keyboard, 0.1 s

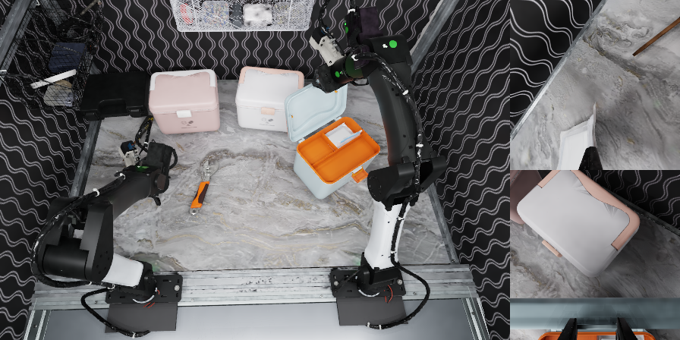R 180 602 582, -33 81 48, 83 1 56, 31. L -372 823 387, -71 63 32, 67 46 57, 1. Camera 897, 1 89 46, 100 -1 0

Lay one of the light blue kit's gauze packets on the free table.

R> x3 L> d2 f8 w2 i2 l2 x1
